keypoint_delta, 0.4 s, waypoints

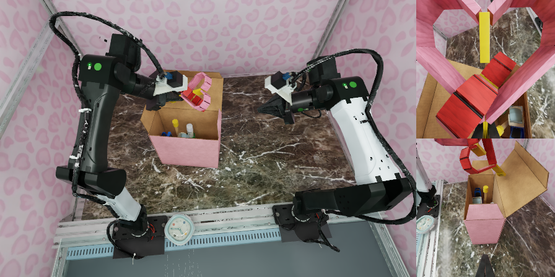R 148 527 421, -88 46 14, 16 0 99, 0. L -96 487 438, 76 62 20, -4 35 -94, 3. Camera 869, -2 85 52, 100 3 0

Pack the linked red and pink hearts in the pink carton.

R500500500500500500500500500 L514522506465531507465536500
